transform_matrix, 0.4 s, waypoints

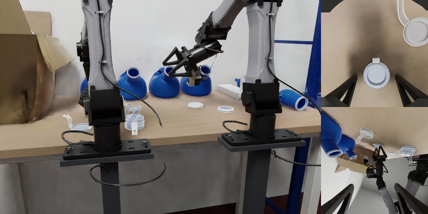R 328 -18 169, 9 90 -43, -95 -5 -30, 90. L 336 226 23, 38 -11 -92, -25 -97 2, 89. Camera -577 173 276, 95 -17 -26, -17 -98 0
right matrix: 0.289 -0.953 0.087 0.328 -0.431 -0.049 0.901 -0.018 -0.855 -0.298 -0.425 0.169; gripper: 0.090
left matrix: 0.893 -0.246 0.376 0.336 -0.220 -0.969 -0.110 0.226 0.392 0.016 -0.920 0.023; gripper: 0.089

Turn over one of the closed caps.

right matrix: 0.291 -0.953 0.088 0.328 -0.431 -0.049 0.901 -0.018 -0.854 -0.300 -0.425 0.170
left matrix: 0.886 -0.251 0.390 0.335 -0.226 -0.968 -0.111 0.225 0.405 0.010 -0.914 0.016; gripper: 0.090
